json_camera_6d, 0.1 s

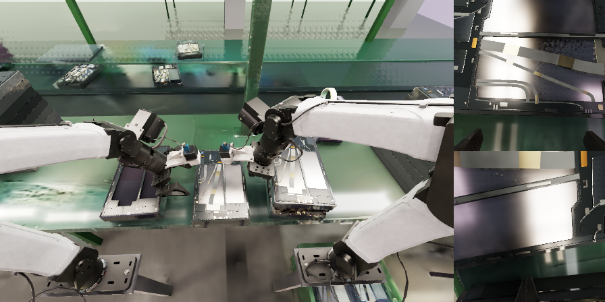R 77 69 560, -20 59 78, 14 -77 62, 0. L -122 84 559, 61 49 63, 5 76 -65, 94. Camera 557, 1 -64 -77
{"right": {"position": [0.077, 0.069, 0.560], "rotation": [-0.969, -0.236, -0.070, 0.143, -0.771, 0.620], "gripper": 0.000}, "left": {"position": [-0.122, 0.084, 0.559], "rotation": [0.793, -0.425, -0.437, 0.053, 0.762, -0.645], "gripper": 0.094}}

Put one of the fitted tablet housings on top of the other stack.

{"right": {"position": [0.077, 0.069, 0.560], "rotation": [-0.969, -0.236, -0.070, 0.143, -0.771, 0.621], "gripper": 0.000}, "left": {"position": [-0.121, 0.083, 0.559], "rotation": [0.789, -0.428, -0.441, 0.054, 0.763, -0.644], "gripper": 0.094}}
